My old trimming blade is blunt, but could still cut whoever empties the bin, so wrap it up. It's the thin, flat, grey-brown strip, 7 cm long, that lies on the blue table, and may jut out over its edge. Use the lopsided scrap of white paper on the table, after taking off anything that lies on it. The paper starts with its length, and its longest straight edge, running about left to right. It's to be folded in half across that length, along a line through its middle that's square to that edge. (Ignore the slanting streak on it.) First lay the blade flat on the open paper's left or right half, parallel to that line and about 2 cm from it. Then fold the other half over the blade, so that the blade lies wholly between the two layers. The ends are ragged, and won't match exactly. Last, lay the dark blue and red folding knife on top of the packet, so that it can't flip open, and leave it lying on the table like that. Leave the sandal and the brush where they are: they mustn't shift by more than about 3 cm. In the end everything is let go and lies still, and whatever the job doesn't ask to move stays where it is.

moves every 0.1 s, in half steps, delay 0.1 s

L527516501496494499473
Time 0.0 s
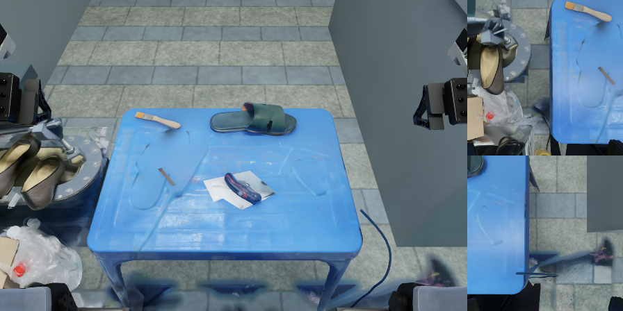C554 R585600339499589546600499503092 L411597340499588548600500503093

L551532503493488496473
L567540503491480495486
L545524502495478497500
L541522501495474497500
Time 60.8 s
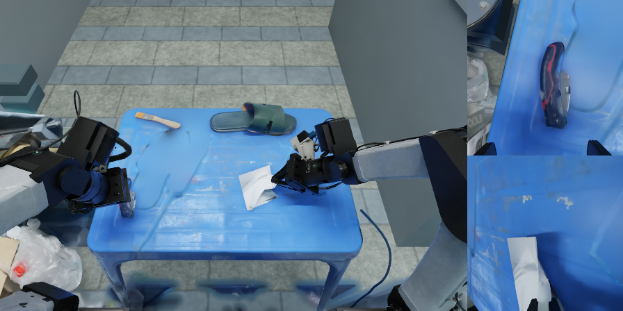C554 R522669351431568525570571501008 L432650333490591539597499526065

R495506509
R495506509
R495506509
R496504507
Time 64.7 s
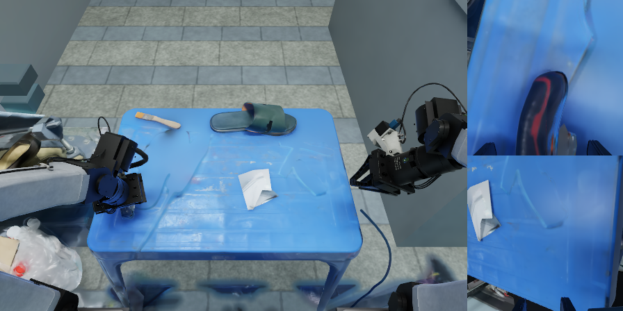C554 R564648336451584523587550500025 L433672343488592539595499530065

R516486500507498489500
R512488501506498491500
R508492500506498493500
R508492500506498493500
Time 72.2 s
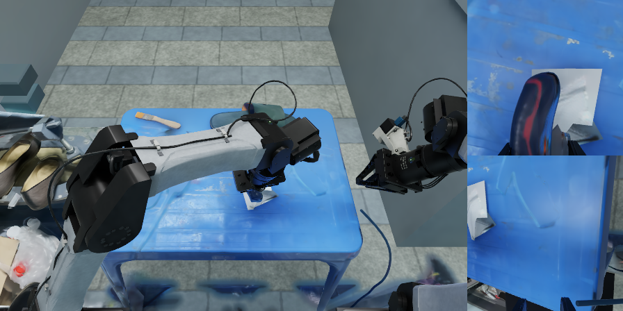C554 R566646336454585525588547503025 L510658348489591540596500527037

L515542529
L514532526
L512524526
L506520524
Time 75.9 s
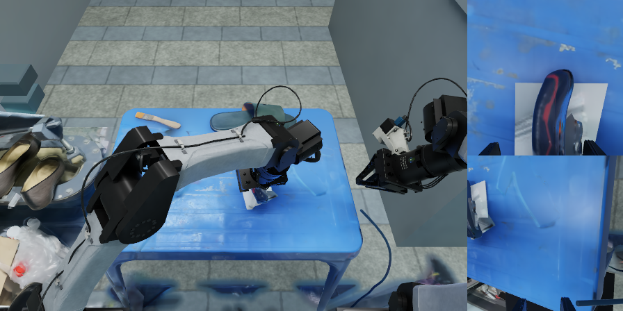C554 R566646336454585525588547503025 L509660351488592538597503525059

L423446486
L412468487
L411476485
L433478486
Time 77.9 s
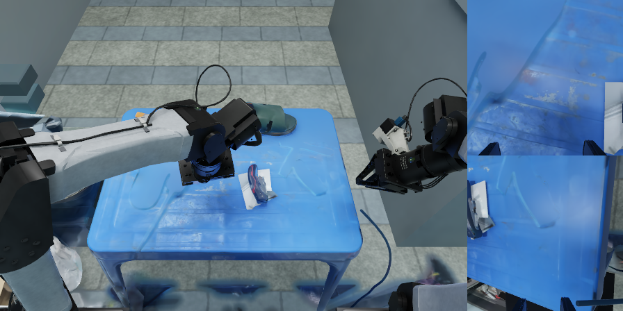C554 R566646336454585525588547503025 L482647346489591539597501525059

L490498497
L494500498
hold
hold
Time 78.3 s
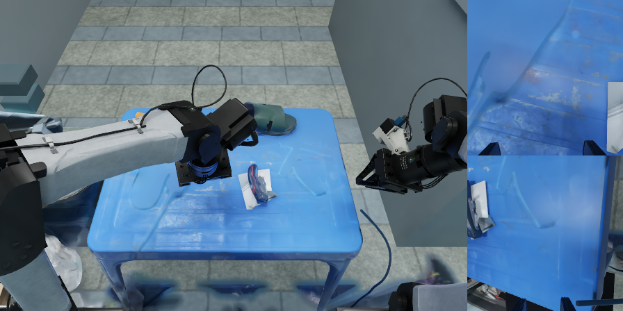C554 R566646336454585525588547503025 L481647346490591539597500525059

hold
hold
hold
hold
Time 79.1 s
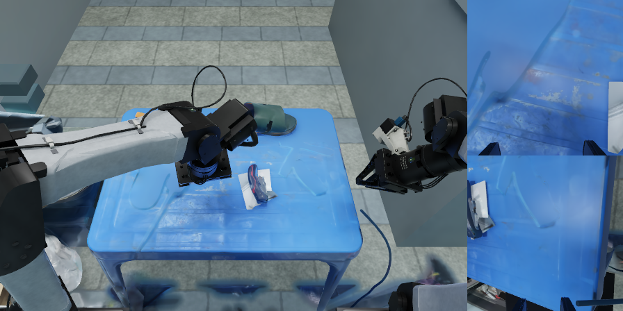C554 R566646336454585525588547503025 L481647346490591539597500525059

hold
hold
hold
hold
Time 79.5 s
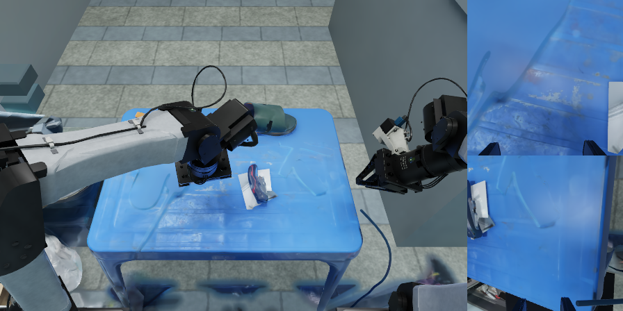C554 R566646336454585525588547503025 L481647346490591539597500525059

done
